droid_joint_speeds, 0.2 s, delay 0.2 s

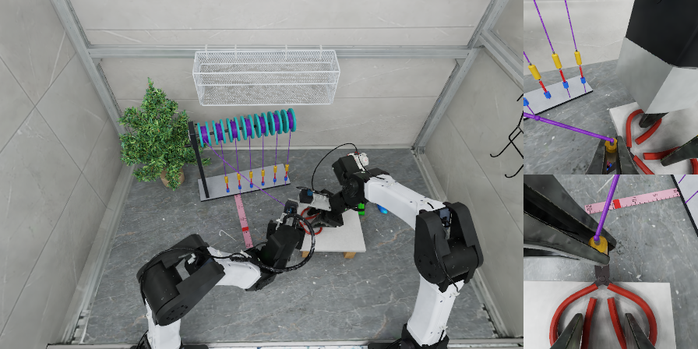R joints 18 110 81 -47 -35 -67, 354 -87 102, 0 61 -79, 100 -1 -1, 38. L joints -54 106 46 41 -33 -10, 349 -26 132, 90 -33 -27, -34 -94 0, 11. Camera -120 71 895, 64 -1 -77, -1 -100 0

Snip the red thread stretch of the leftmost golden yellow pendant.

[0.00, 0.02, 0.01, -0.01, 0.00, -0.01, 0.83, 0.00, 0.00, 0.00, 0.01, 0.00, 0.00, 0.92]
